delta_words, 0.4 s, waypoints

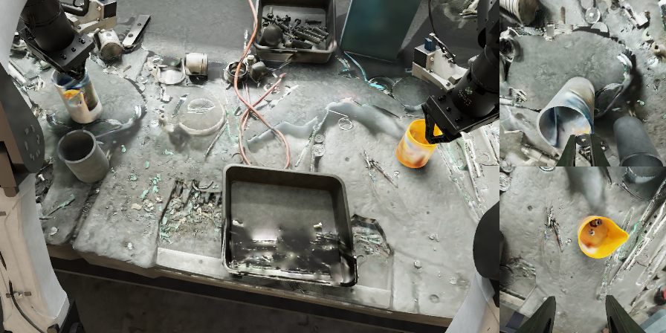R 322 553 365, 2 100 5, 90 -4 43, 49. L -286 575 492, -1 100 9, 80 6 -60, 15. Camera 707, 2 88 47, 100 -3 0

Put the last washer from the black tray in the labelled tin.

R open 1 L left 15 up 11 away 11 tipaway 3 cw 2 tipleft 1 close 15
